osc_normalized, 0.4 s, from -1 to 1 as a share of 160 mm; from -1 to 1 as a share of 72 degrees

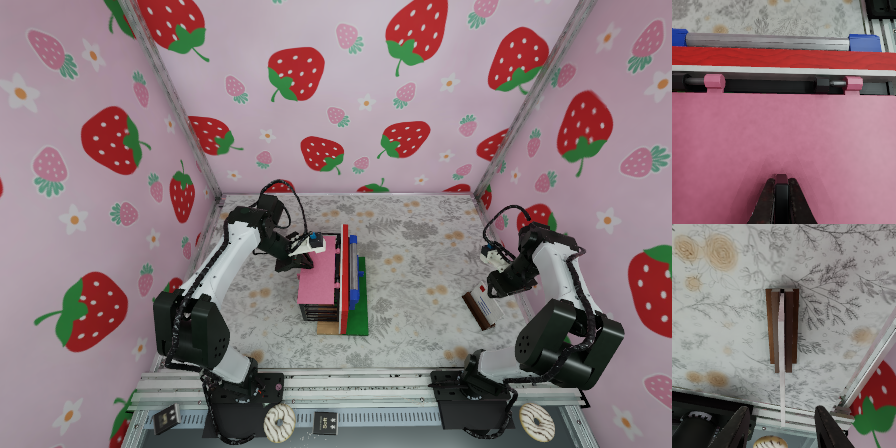R 213 -408 147, 0 0 -100, 26 -97 0, 44. L 271 134 214, -2 -63 -77, -100 3 0, 8. Camera -117 65 878, 62 -1 -78, -1 -100 0

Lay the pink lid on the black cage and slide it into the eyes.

[0.000, 0.000, 0.000, 0.000, 0.000, 0.000, 0.04, 0.052, 0.000, 0.006, -0.001, -0.009, 0.000, 1.00]
